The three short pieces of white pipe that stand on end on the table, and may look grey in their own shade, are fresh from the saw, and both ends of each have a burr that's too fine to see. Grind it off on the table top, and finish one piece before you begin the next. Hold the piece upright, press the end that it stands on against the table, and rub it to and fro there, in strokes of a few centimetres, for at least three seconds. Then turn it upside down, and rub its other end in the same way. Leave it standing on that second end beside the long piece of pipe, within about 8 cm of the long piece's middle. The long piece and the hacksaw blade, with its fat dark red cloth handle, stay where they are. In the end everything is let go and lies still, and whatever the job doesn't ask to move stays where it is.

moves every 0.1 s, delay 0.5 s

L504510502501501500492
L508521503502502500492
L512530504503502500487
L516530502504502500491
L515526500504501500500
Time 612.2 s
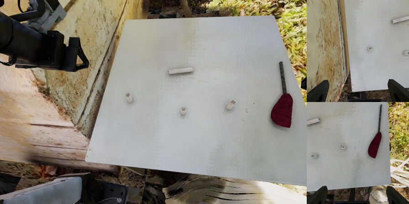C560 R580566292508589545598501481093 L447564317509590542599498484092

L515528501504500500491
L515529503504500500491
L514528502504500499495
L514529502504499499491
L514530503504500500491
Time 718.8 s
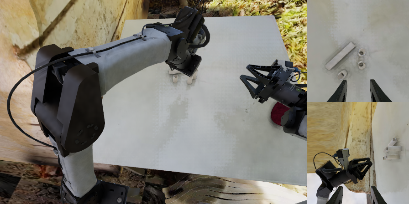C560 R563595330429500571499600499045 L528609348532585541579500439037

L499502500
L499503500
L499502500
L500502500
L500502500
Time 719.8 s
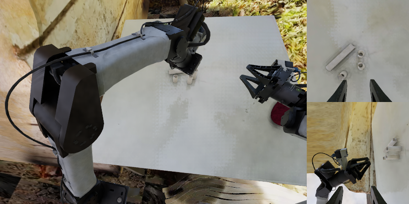C560 R563595330429500571499600499045 L528608349533585541578499438037

L500502500
L500502500
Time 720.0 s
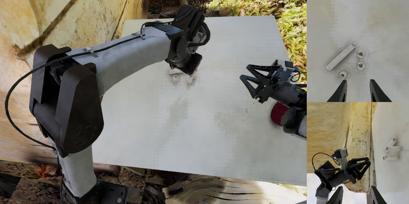C560 R563595330429500571499600499045 L528608349533585541578499438037

done
